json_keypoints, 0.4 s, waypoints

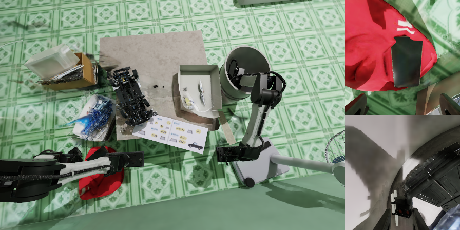R 473 -348 43, 23 34 -91, 29 -92 -26, 27. L 2 582 166, -16 7 -98, 77 63 -7, 90. Camera 89 51 962, 20 -2 -98, -5 -100 1
{"right": {"points": [445.1, -387.8, 152.9, 466.4, -326.1, 49.5, 479.8, -369.0, 37.2]}, "left": {"points": [20.6, 573.2, 284.4, 44.2, 616.9, 162.1, -40.5, 547.2, 170.3]}}

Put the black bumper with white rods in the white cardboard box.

{"right": {"points": [446.7, -395.4, 183.5, 472.9, -345.1, 77.3, 478.6, -363.5, 71.8]}, "left": {"points": [21.1, 569.2, 301.7, 44.5, 612.4, 179.1, -39.3, 541.2, 187.7]}}
